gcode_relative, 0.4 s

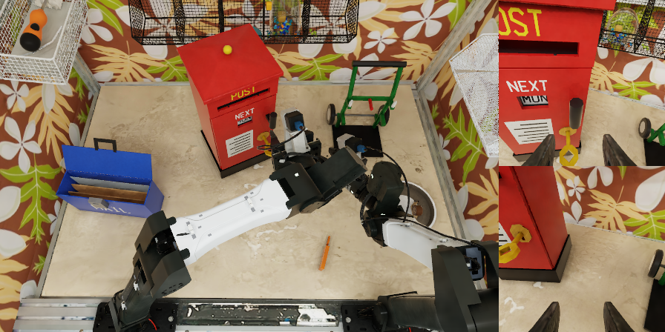R 385 -177 144, 81 54 -23, 53 -84 -9, 40. L 372 -53 275, 93 29 -23, 31 -95 6, 45. Camera -5 10 855, 45 2 -89, 1 -100 -2

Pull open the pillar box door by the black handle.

T1 G91 G1 X-0.6 Y-0.4 Z0.7 A-0.2 B0.0 C0.5 S39.8
T2 G91 G1 X0.1 Y0.4 Z0.0 A-0.1 B-0.1 C-0.2 S45.1
